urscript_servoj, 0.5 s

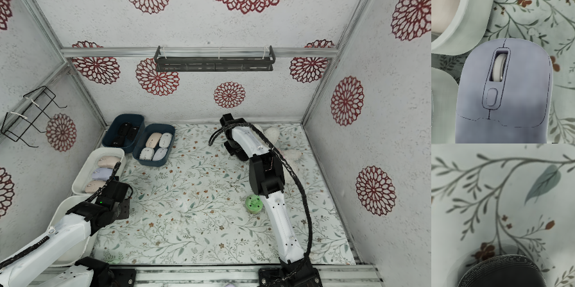R joints 18 152 138 -67 18 -9, 544 -182 28, 30 -25 -92, 38 -86 35, 58. L joints -15 62 29 -35 -28 -17, 229 320 74, 44 35 -82, 19 -94 -30, 57. Camera -59 -62 796, 64 0 -77, -1 -100 0
servoj([0.3073, 2.6576, 2.4133, -1.1675, 0.3196, -0.1592]) # right
rq_move(91) # right
servoj([-0.2693, 1.0885, 0.5056, -0.6163, -0.4832, -0.2953]) # left
rq_move(97) # left

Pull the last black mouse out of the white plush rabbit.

servoj([0.4892, 2.3358, 2.3289, -1.3209, 0.3601, 0.0416]) # right
rq_move(127) # right
servoj([-0.1779, 0.9702, 0.8300, -1.2269, -0.5304, -0.6963]) # left
rq_move(132) # left
